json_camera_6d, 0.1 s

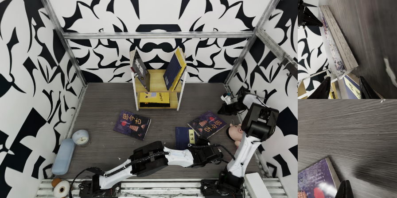R 482 93 1029, -39 34 85, 92 19 34, 0. L 312 243 892, 36 -31 88, -23 88 41, 45. Camera 891, 0 -62 -78
{"right": {"position": [0.482, 0.093, 1.029], "rotation": [0.049, -0.919, 0.391, 0.920, 0.194, 0.341], "gripper": 0.000}, "left": {"position": [0.312, 0.243, 0.892], "rotation": [0.902, 0.352, -0.249, -0.233, 0.884, 0.406], "gripper": 0.045}}

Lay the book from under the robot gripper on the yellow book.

{"right": {"position": [0.479, 0.116, 1.038], "rotation": [0.055, -0.896, 0.440, 0.909, 0.227, 0.349], "gripper": 0.000}, "left": {"position": [0.316, 0.254, 0.907], "rotation": [0.900, 0.355, -0.252, -0.238, 0.885, 0.399], "gripper": 0.045}}
